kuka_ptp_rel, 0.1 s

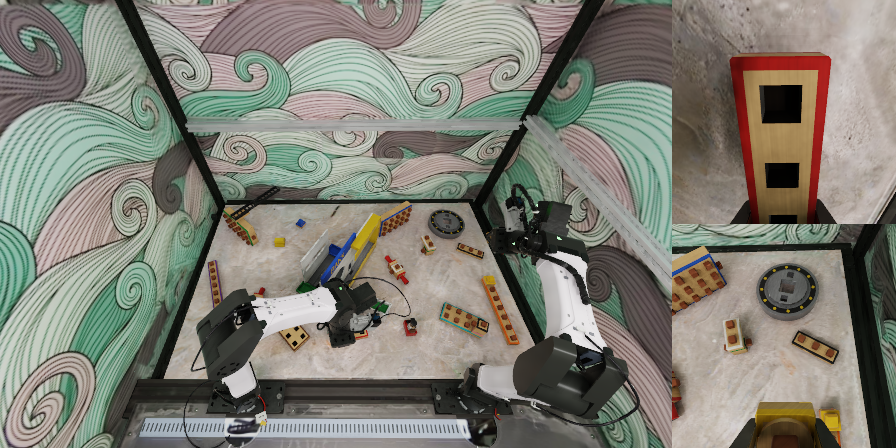R joints -22 79 77 -47 -16 -16, 362 -401 253, 70 2 -71, 1 -100 -2, 30. L joints -60 97 63 -55 1 19, 148 48 53, -1 -3 -100, -98 -20 1, 31. Camera -116 52 876, 65 1 -76, 0 -100 -1

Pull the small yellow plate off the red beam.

R: PTP_REL {A1 -0.04, A2 -0.06, A3 -0.01, A4 -0.06, A5 -0.03, A6 -0.06}
R: GRIP(0.0)
L: PTP_REL {A1 -0.02, A2 0.26, A3 -0.24, A4 0.44, A5 -0.02, A6 -0.04}
L: GRIP(0.0)
